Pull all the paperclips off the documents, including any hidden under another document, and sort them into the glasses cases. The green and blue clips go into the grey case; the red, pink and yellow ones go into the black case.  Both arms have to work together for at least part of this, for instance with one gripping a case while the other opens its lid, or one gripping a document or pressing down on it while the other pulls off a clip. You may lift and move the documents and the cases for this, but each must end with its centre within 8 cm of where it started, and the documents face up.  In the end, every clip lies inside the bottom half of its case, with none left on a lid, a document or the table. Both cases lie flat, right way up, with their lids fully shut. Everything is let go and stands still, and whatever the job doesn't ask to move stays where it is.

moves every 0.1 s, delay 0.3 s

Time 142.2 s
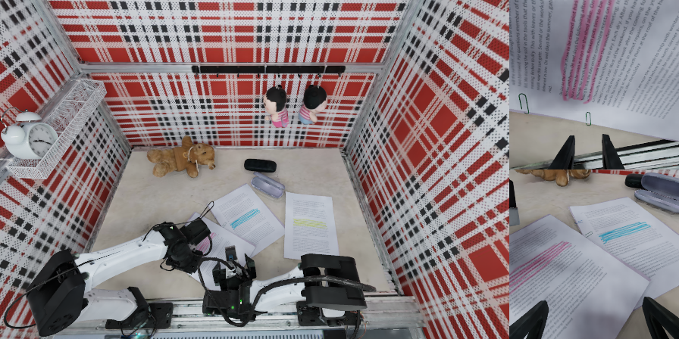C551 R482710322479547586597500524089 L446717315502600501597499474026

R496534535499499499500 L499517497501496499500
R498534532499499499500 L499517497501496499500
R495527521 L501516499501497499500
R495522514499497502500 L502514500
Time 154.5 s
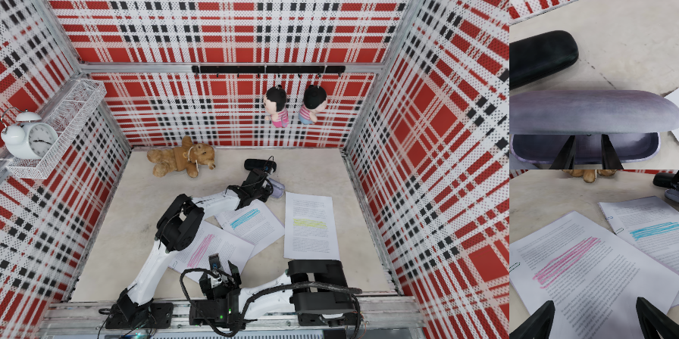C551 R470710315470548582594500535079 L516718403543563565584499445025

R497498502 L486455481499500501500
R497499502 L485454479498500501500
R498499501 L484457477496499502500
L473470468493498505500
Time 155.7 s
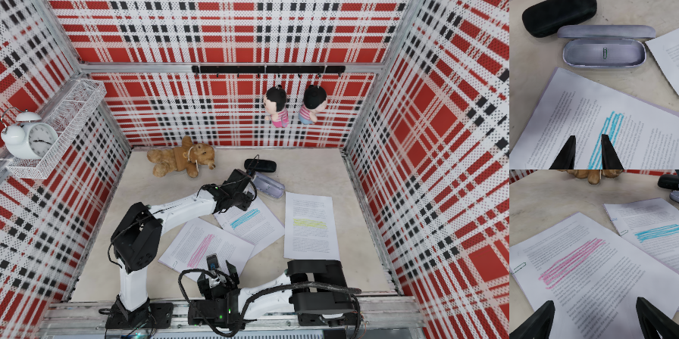C551 R468710315468547582593501536079 L492703378530579553585502448025

L426520429477495510500
L427521428477495509500
L427522426476496509500
L428522425476496509500
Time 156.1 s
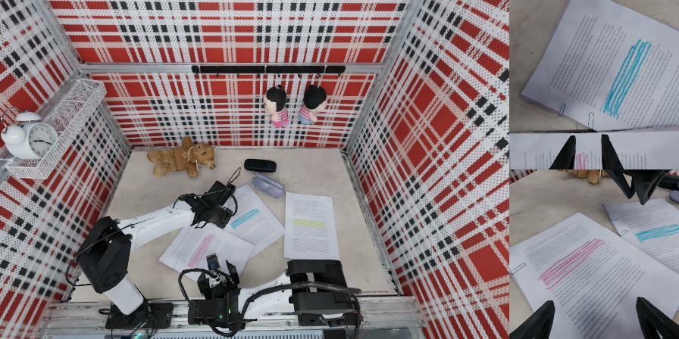C551 R468710315468547582593501536079 L470707359518590540588504452025

L430522425476497508500
L433523429477496507500
L437523433479495506500
L451519445482496504500
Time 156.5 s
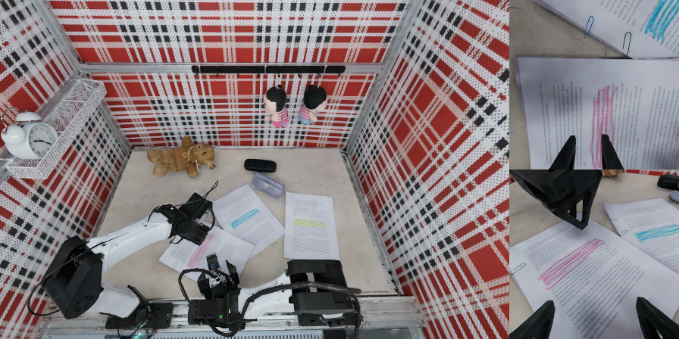C551 R468710315468547582593501536079 L448713341508597523591503458025

L465514455486496502500
L481508468489499501500
L490505475492500500500
L495504479493501500500
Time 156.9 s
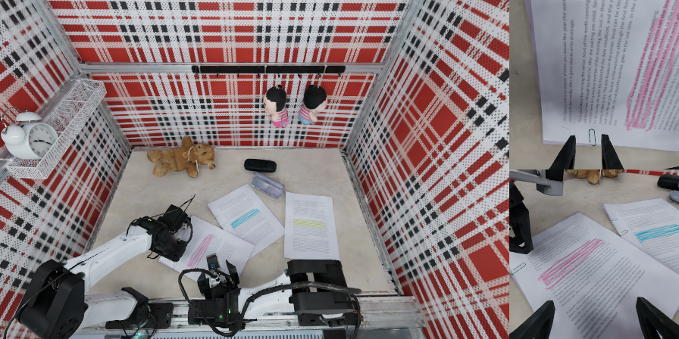C551 R468710315468547582593501536079 L430719326501600510594502465025

L496504480493500500500
L496504481493500500500
L496503481493500499500
L497503483494500499500
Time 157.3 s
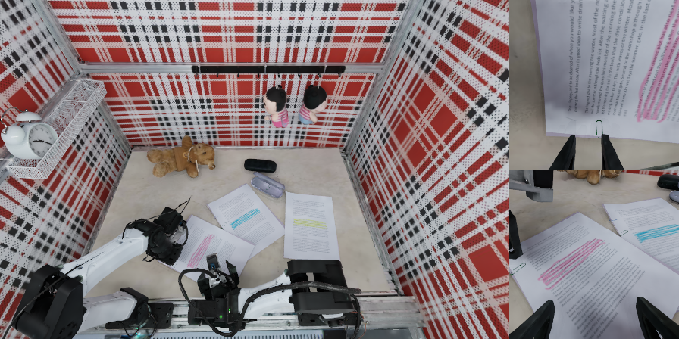C551 R468710315468547582593501536079 L428720324501600507594502465025

L498501489496500500500
L499501494
hold
hold
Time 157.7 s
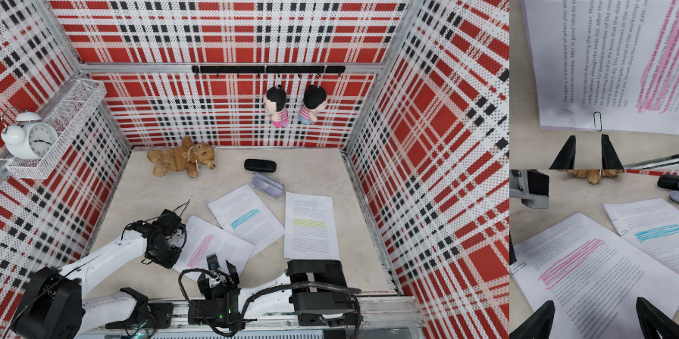C551 R468710315468547582593501536079 L427720320501600502594500465025

hold
hold
L503502503502497499500
L505504505503493499500
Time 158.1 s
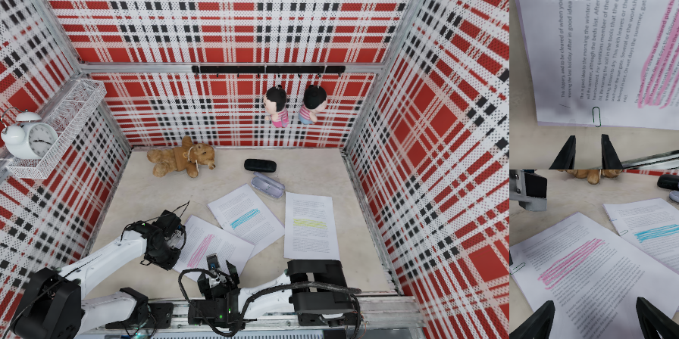C551 R468710315468547582593501536079 L427721319501600501594499465025

L507509505503492499500
L508511505503492499500
L507514504502494499500
L505514503501495499500
L503513504501497499500
L503511504
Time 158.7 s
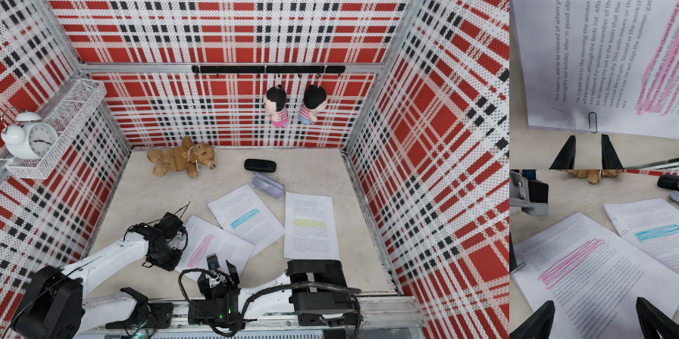C551 R468710315468547582593501536079 L428723319501600501595499470025

L502508504501498500500
L502506504
L502504504
L502503504
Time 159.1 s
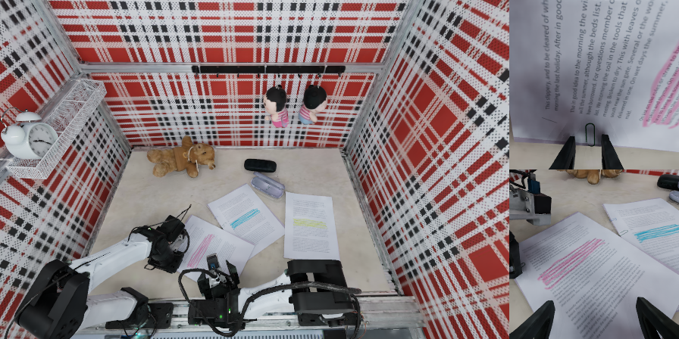C551 R468710315468547582593501536079 L428727318501600500596499472025

L502503504
L502503503
L502503503
L501503503
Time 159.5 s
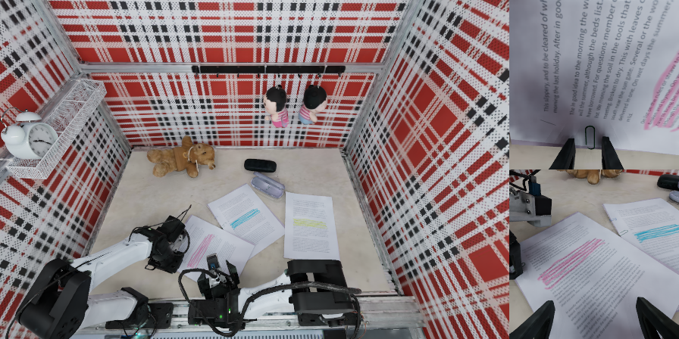C551 R468710315468547582593501536079 L428727318501600500596499473025

L501503502
L501503503
L501503502
L501503502
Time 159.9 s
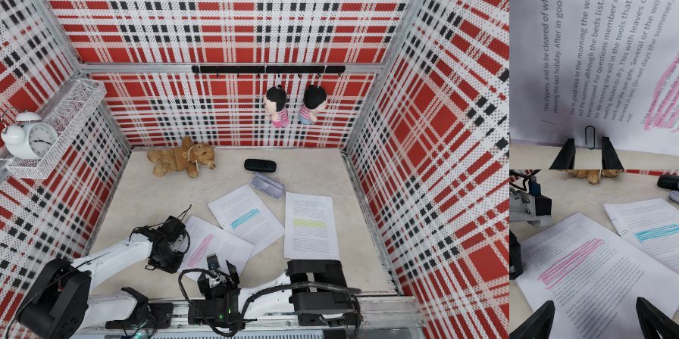C551 R468710315468547582593501536079 L428727318501600500596499473025

L501503503
L501503502
L501503502
L501503502
L501503502501500500475
L501503502501500500475
L499503502500500501491
L499503501500500501495
L499503501500500501495
L499503501500500501495
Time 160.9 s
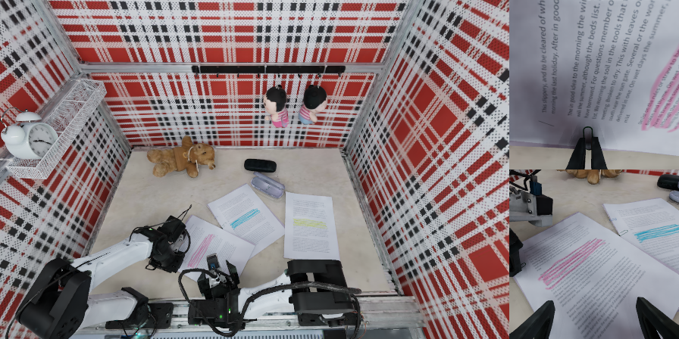C551 R468710315468547582593501536079 L429727318502600500596498473006

L498503499
L497502497499500501495
L497499497
L497497496498502501495
L497494499499504501495
L497492501501507500495
L495492502501511500495
L493492504501513500495
L491493505501514501495
L491494505501515501495
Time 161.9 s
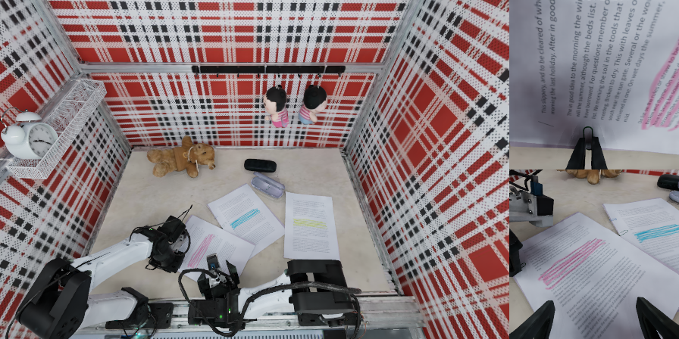C551 R468710315468547582593501536079 L429727318502600500595498470007

L491494506501515501495
L490495506501516500495
R499500500 L489495507501515500495
L490495507501516501495
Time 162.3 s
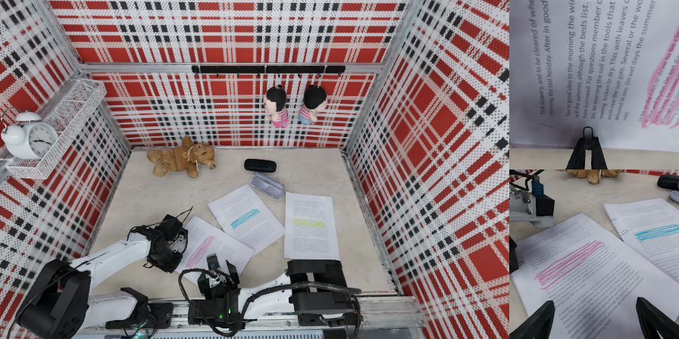C551 R468710315468547582593501536079 L427727319502600500591498459007

R494499500500498502500 L491495507501514501495
R490498501500497503500 L491496507501512501495
R485503508500497504500 L492495507501509500495
R484509515500497504500 L494495507501507500495
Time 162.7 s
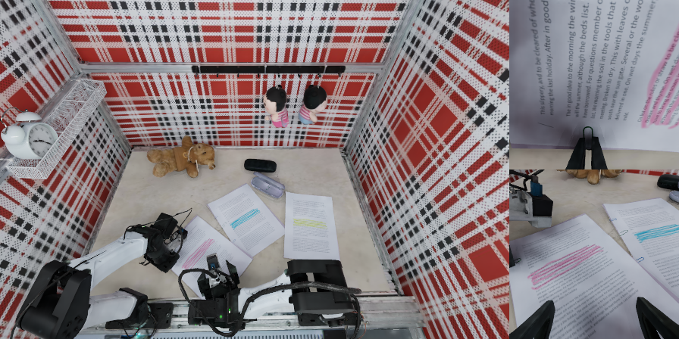C551 R468710315468547582593501536079 L424727320502600500585498448007

R486520524 L496495506501505501495
R489528530501499500500 L497495506501503501495
R492530527 L497495505
R492527523501499500500 L498495505
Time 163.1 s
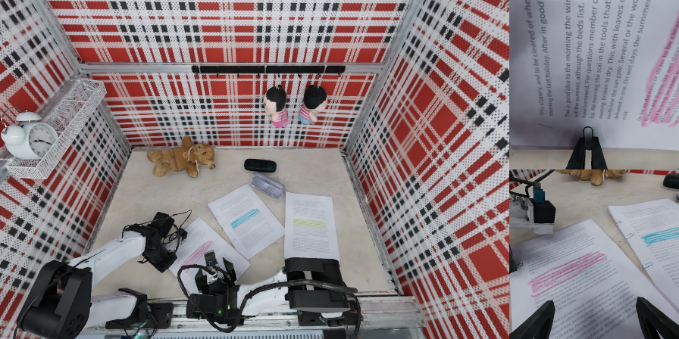C551 R465711319466547582593504537079 L422727320502600499581498442007

R493520513 L498495505
R492516508 L498495505
R495515503500498501500 L498496504
R498516501 L499497502
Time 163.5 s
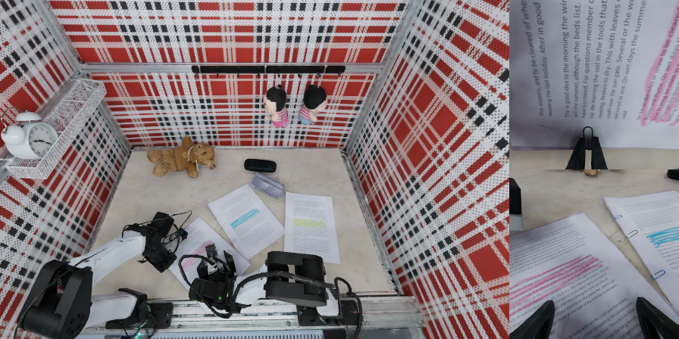C551 R464721328469547582594501535079 L422727320502600499580498440007

R500514500
R501513499500499499500
R503513499
R504513498499499497500
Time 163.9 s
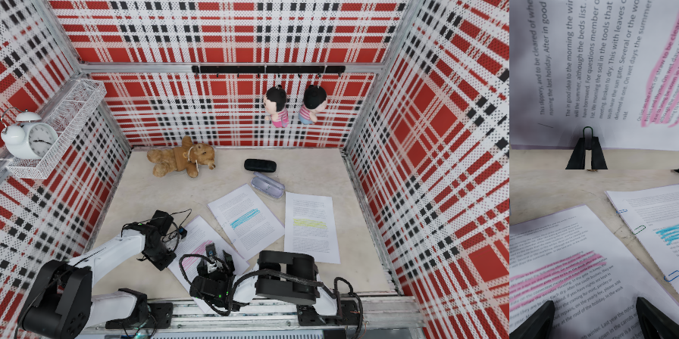C551 R462725330468547582593502535079 L421726321501600500580499440007

R504512498499498497500
R504513497499498496500
R505513497499498496500
R505513497498498496500
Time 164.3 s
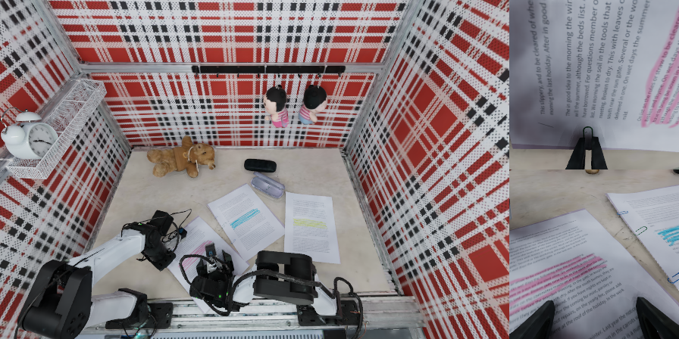C551 R462725330467545583594503535079 L421726321500600500580500440007

R505513497498498496500
R505512497498498496500
R505512497498499496500
R505511497498499496500
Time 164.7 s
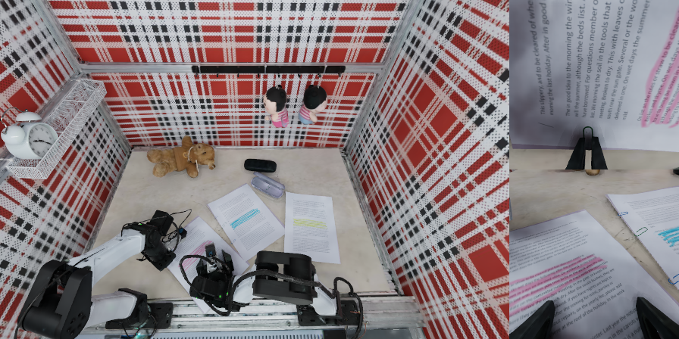C551 R462725330467544583594503535079 L421726321500600500580500440007

R505511497498499496500
R505511497497499496500
R505511497497499496500
R504510497497499496500
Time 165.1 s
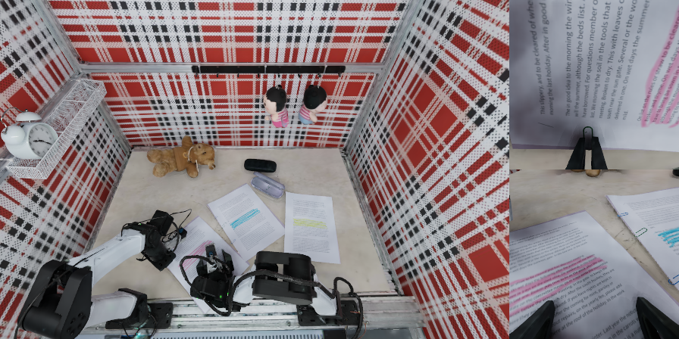C551 R462725330467544584594503535079 L421726321500600500580499440007

R504511497497499496500
R504510497497499496500
R504510497497499496500
R504510497497499496500
R504510497497499496500
R504510497497499496500
R504511497497499496500 L501500500501500499509
R503513497497499496500
R502514497497499496500 L500500499500500500500
R501515497497499496500 L499500497
R501515496497498496500 L497500494497500501500
R501515496497498496500 L496499492496500502500
R501515495496497496500 L494499489494501503500
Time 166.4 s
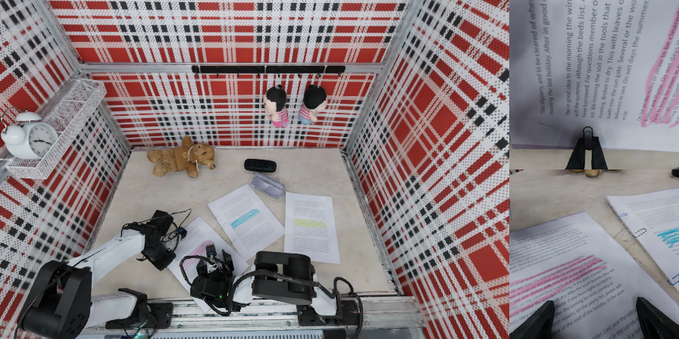C551 R462725330467543584594503535079 L421726321501600500580500440007

R501515495496497496500 L491498486492501504500
R501515495496497495500 L489498484490501505500
R502516495495497495500 L487499482490501505500
R502516495495497495500 L486500479490501505500
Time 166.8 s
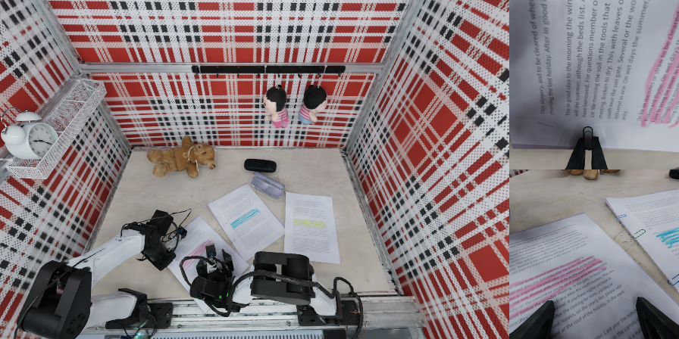C551 R462725331468542585594504534079 L421726321501600500580500440007

R502516495495497494500 L485501478491501505500
R502514496496498496500 L485501480494501504500
R502514496495498496500 L484501479495500504500
R502514496495498496500 L485501478495500504500
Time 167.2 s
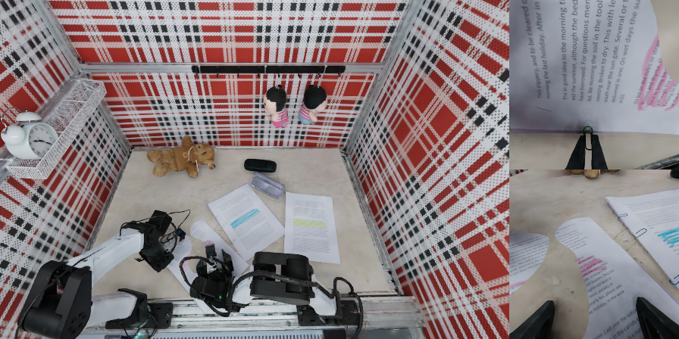C551 R462725331468542585594503534079 L419725318499600495580497440007

R502514496495498496500 L486501477494500504500
R502514496495498496500 L488501481494500504500
R502514496495498496500 L489501484495500504500
R502514496495498496500 L490503485494501504500
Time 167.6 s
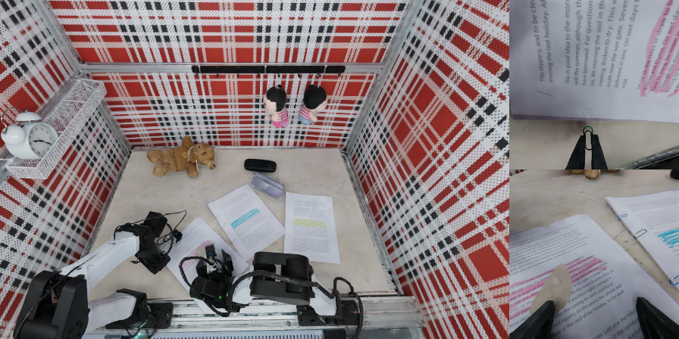C551 R462725331468542585594503534079 L417724317500600495580498440007

R502514496495498496500 L491504487495501504500
R502514496495498496500 L491504487495501504500
R502514496495498497500 L492505488495500504500
R502514496495498497500 L492505488495500504500
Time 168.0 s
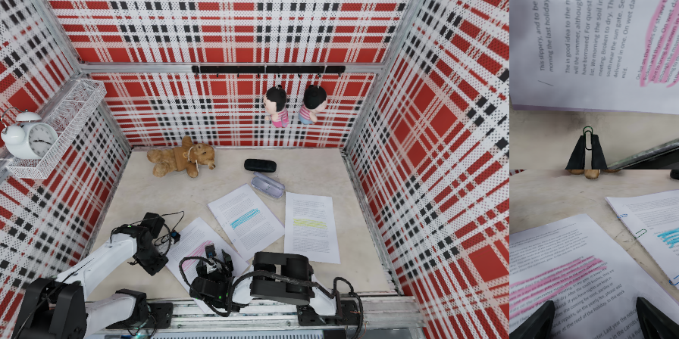C551 R462725331468542585594503534079 L416723315500600495580497441007

R502514496495498497500 L493504489495500504500
R502514496495498497500 L494503492496500503500
R502514496495498497500 L496502495498500502500
R502514496495498497500 L498502497
